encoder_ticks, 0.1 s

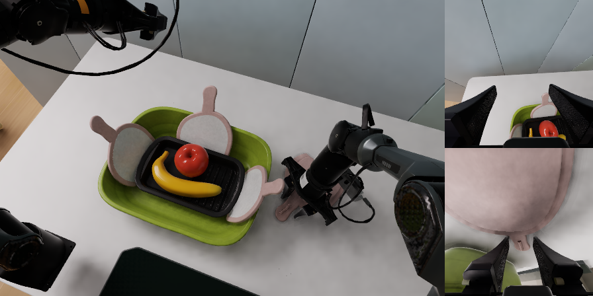R joints 21 125 -71 18 54 49, 288 -134 17, -26 21 -94, -65 -76 1, 46. L joints -11 78 -63 16 28 -21, 416 253 326, 77 -10 -63, -7 -99 7, 94. Camera 24 -58 700, 44 17 -88, 35 -94 0
2288,3470,1240,2247,2662,2604,46,1918,2935,1326,2225,2363,1809,94

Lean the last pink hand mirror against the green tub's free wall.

2288,3478,1244,2263,2649,2598,46,1918,2935,1326,2225,2363,1809,94
